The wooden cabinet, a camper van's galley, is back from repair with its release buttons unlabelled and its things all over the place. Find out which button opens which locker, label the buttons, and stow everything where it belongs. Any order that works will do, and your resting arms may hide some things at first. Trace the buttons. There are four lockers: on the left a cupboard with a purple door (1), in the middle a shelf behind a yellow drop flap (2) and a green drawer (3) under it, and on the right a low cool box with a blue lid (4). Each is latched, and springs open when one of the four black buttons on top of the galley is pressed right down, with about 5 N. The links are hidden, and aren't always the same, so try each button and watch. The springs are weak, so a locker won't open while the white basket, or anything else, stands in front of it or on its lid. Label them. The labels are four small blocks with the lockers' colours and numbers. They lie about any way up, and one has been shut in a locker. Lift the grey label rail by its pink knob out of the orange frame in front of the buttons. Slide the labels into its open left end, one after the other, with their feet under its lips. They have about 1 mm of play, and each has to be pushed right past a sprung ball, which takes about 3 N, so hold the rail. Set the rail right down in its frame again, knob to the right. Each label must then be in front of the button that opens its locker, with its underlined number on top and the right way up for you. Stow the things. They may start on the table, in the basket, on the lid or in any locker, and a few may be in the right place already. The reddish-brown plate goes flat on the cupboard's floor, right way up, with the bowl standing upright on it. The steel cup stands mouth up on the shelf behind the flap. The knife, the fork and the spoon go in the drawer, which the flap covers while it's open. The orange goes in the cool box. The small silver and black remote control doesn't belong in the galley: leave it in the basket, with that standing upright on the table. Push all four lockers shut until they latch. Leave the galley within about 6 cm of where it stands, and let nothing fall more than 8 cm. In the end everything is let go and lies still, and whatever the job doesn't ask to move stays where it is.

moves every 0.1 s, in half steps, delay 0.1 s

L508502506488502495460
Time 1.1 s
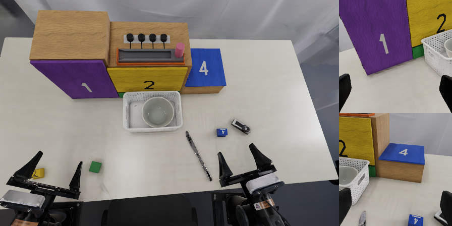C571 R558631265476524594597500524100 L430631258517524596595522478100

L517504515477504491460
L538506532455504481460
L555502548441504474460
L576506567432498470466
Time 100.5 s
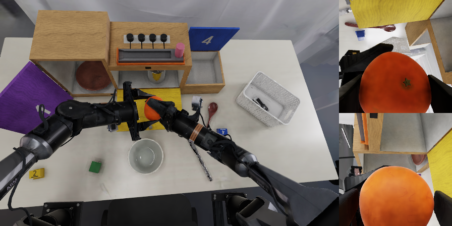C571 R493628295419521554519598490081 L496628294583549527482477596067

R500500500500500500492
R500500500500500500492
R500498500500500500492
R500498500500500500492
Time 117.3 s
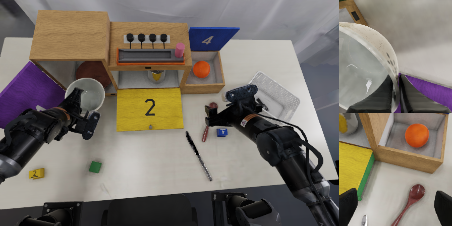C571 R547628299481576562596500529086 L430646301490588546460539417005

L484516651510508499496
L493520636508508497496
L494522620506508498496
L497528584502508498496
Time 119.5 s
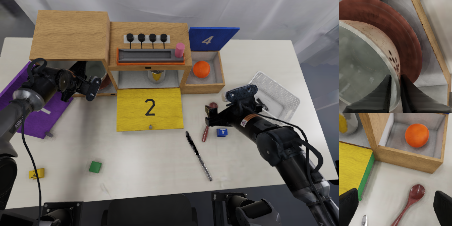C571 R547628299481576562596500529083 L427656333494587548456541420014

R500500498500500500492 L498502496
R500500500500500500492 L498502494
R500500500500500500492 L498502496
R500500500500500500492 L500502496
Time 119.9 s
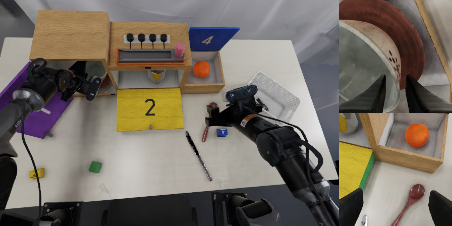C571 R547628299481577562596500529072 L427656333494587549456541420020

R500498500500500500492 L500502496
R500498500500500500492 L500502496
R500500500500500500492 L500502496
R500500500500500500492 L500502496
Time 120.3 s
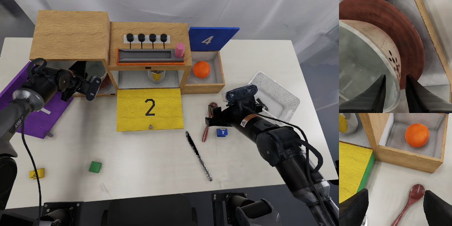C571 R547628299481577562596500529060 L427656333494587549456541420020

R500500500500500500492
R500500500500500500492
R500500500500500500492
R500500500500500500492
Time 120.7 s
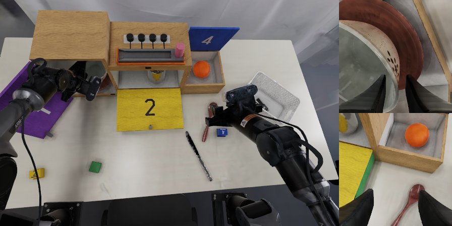C571 R547628299481577562596500529048 L426656333494588548456541420020

R500500500500500500492
R500500500500500500492
R500500500500500500492
R500500500500500500492
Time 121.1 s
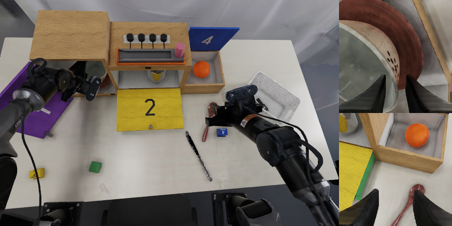C571 R547628299481577562596500529036 L426656333494588548456541420020

R500500500500500500492
R500500500500500500492
R500500500500500500492
R500500500500500500492
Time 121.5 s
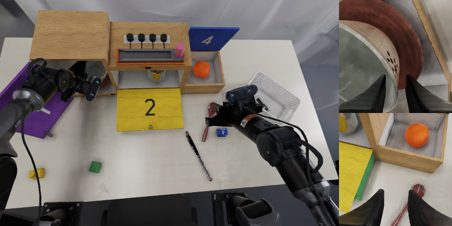C571 R547628299481577562596500529024 L426657333494588548456541420020

R500500500500500500492
R500500500500500500492
R500500500500500500493
R500500500500500500494
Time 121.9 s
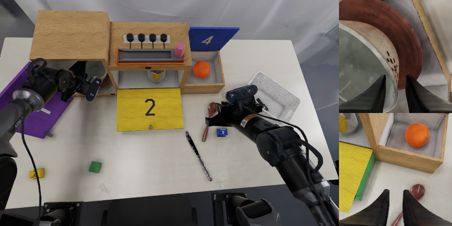C571 R547628299481577562596500529012 L426657333494588548456541420020

R500500500500500500495
R500500500500500500495
hold
hold
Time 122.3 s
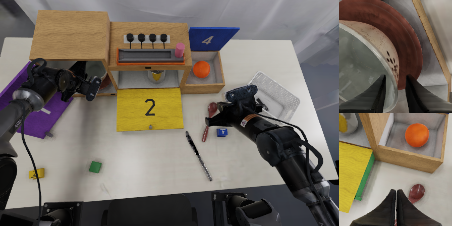C571 R547628299481577562596500529000 L426657333494588548456541420020

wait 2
R498488526502502500500 L501478490
R499476550504504500500 L501458478
R498458596506506500500 L502448472500498498500
R502446626508508501500 L504450472
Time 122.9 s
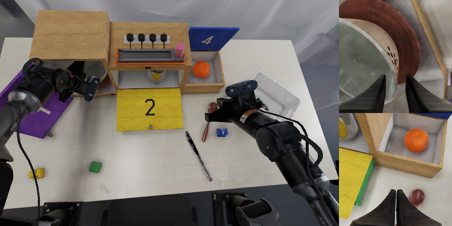C571 R546625303481575563596500528000 L426652331494587548456541420020

R505440647510510501500 L506472470499482486500
R505438651512510501500 L508490468499468478500
R507440651514508501500 L515504455500450464500
R509440651514508503500 L521510447501438458500
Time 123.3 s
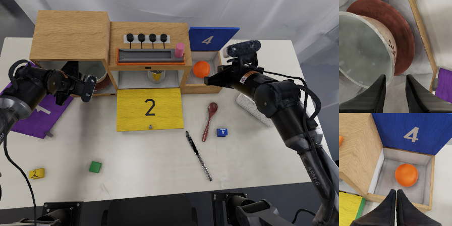C571 R545615327483570569597500524000 L426647326494588548468544416020

R508444653516508503500 L527504446503432452500
R508446653516508503500 L531496448505432450500
R505478647514506503500 L533480452509432448500
R503508638510506503500 L535468454511432449500
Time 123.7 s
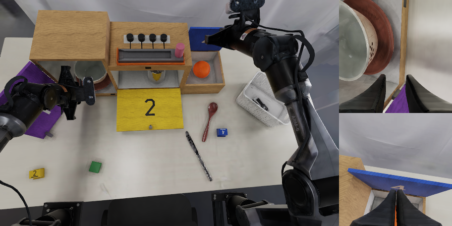C571 R545605354484562577598500520000 L429648315497589546512546412020

R501544608502504500500 L535454456511430447500
R501564580 L535448458511430445500
R500560556 L535444458512430443500
R501546544 L535442456512432441500
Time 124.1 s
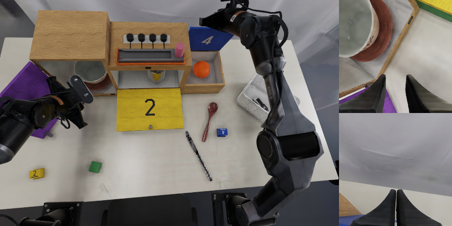C571 R543612371485560578598500519000 L432641306502586550557540428020

R503524520498502500500 L533442456510434440500
R506510498 L533442456510436440500
R507502480 L528450462508446444500
R508504468498502498500 L524458465507454450500
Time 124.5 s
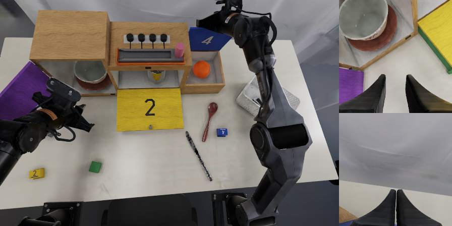C571 R543617374485562577598501519000 L436632298508581558588521458020

R506504464 L520470475504468462500
R507504460498500498500 L517478483504476472500
R505510448496500498500 L512488493501486484500
R506514436496498498500 L508494499501494492500
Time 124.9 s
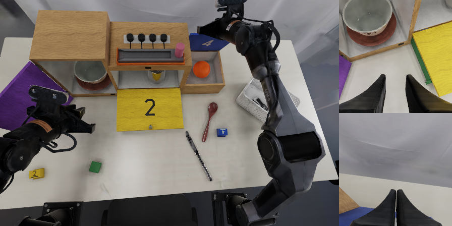C571 R544618368486563576598501518000 L439627293512578561597504476020

R507530418494498498500 L506496502
R506542406492498498500 L504498502
R506558404490498497500 L504498502
R506568408490498497500 L504496502
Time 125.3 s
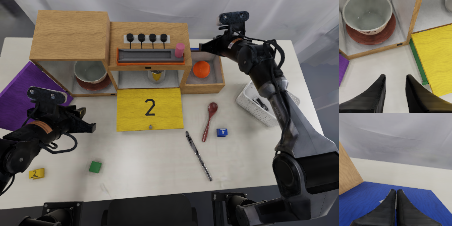C571 R546623354486566573598501518000 L439627293512578562598501479020

R505580420488498495500 L504498502
R505590428488498495500 L504498504
R504596442488496495500 L502496504
R503600450488496497500 L502498504
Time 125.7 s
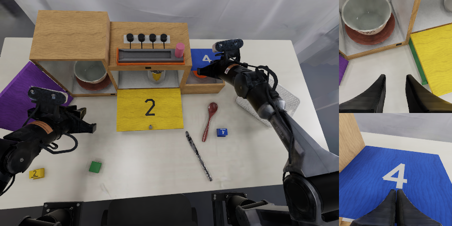C571 R546637340487572568598500519000 L439627292513578561598501478020

R502588466490496497500 L500498504
R499580478492498498500
R501570488492498498500
R501562492494498498500
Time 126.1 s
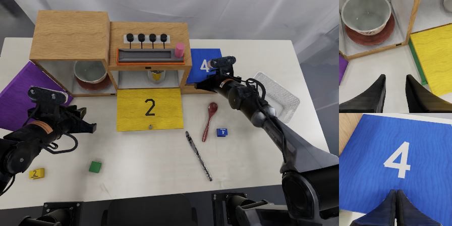C571 R547649334486575565598501520000 L440627293513578562598501478020

R500554494
R500552494
R500540494
R500530494
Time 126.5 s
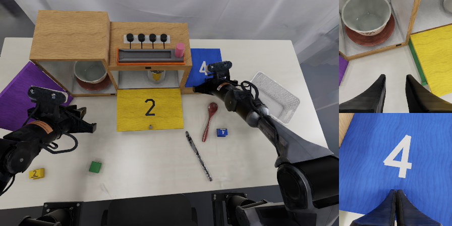C571 R547654335486574565598501520000 L440627293513578562598501478020

R501530490492500498500
R503530488492500498500
R503530488492500498500
R503530488492498498500
